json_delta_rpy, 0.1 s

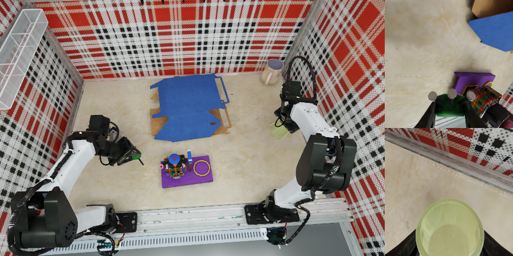R 344 -438 131, 27 -44 -85, -90 -42 -7, 66. L 235 214 112, 16 -50 -85, 37 -77 52, 37. Camera -111 3 874, 51 -3 -86, -6 -100 0

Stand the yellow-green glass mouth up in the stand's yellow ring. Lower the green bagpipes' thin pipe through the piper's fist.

{"right": {"position": {"x": 0.0, "y": 3.7, "z": -1.7}, "rotation": {"roll": 2.6, "pitch": 1.2, "yaw": 0.1}, "grip": 0.59}, "left": {"position": {"x": -3.1, "y": -2.2, "z": 3.5}, "rotation": {"roll": -0.3, "pitch": -2.8, "yaw": -2.8}, "grip": 0.28}}
